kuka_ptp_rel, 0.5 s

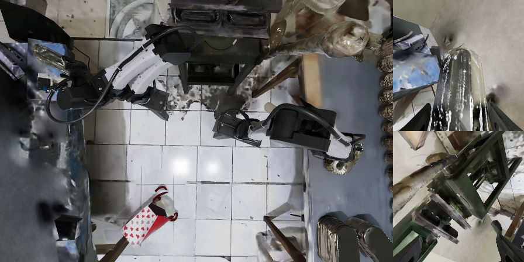R joints -86 91 53 -88 -46 -4, 132 -363 129, 69 45 -56, -71 31 -63, 91. L joints 138 39 18 -11 71 -10, -23 466 187, 42 89 -16, 73 -23 64, 67. Camera -122 -42 860, 7 0 -100, 34 -94 3

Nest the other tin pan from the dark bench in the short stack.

R: PTP_REL {A1 6.34, A2 -6.58, A3 -9.44, A4 8.82, A5 -6.65, A6 14.08}
R: GRIP(91.5)
L: PTP_REL {A1 -11.49, A2 -2.20, A3 5.13, A4 -8.50, A5 6.50, A6 -3.00}
L: GRIP(26.9)
